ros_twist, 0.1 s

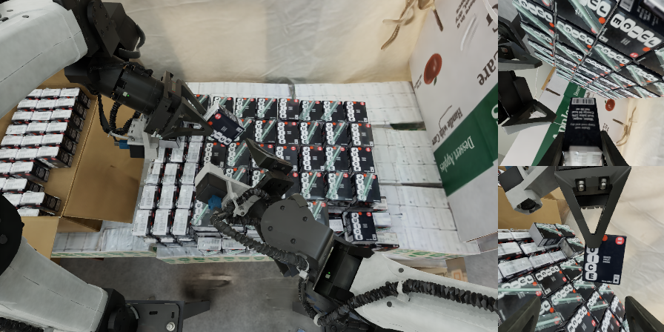R 251 28 228, 85 48 -19, 48 -61 63, 82. L 312 81 254, -10 -78 -62, 90 20 -39, 33. Camera 53 1 631, 43 1 -90, 1 -100 -1

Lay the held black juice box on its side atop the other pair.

right_twist: {linear: {x: -0.003, y: 0.005, z: 0.007}, angular: {x: 0.00, y: 0.00, z: 0.00}}
right_gripper: {position: 0.082}
left_twist: {linear: {x: 0.000, y: 0.000, z: 0.000}, angular: {x: 0.00, y: 0.00, z: 0.00}}
left_gripper: {position: 0.028}
